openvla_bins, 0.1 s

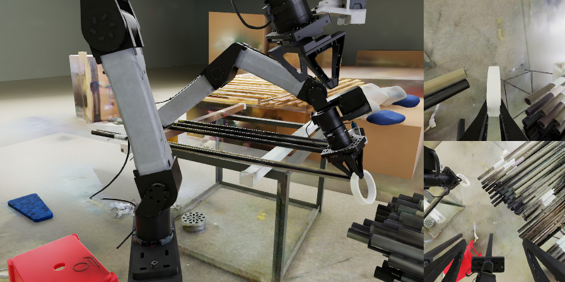R 166 -103 527, 45 83 34, 19 29 -94, 95. L 380 88 857, 48 87 12, 60 -22 -77, 18. Camera 354, 0 -96 -29

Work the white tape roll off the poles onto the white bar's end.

128 128 128 128 128 128 255 122 129 124 133 137 132 0
